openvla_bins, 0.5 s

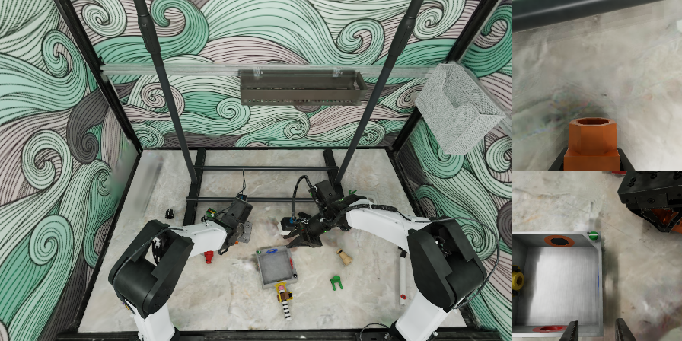R 104 221 796, -70 54 47, -19 -77 61, 25. L -59 204 897, 10 15 98, 98 17 -13, 31. Camera 844, 1 -63 -78

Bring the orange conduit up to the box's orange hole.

128 128 128 128 128 128 66 128 128 128 128 129 129 0
